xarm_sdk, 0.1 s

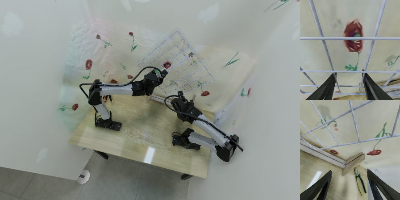R 210 -241 223, 89 -13 -44, 10 -88 46, 77. L 315 -11 357, 99 -11 -10, -14 -75 -65, 55. Camera -369 -120 989, 57 13 -81, 23 -97 0
right.set_servo_cartesian([209.5, -240.9, 222.6, 134.0, -50.3, 45.0])
right.set_gripper_position(717)
left.set_servo_cartesian([314.9, -10.5, 356.8, -98.4, -49.1, -89.8])
left.set_gripper_position(513)

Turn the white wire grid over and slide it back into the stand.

right.set_servo_cartesian([211.5, -242.2, 274.4, 111.9, -41.9, 60.7])
right.set_gripper_position(720)
left.set_servo_cartesian([303.1, 11.3, 399.7, -93.5, -39.0, -92.8])
left.set_gripper_position(133)
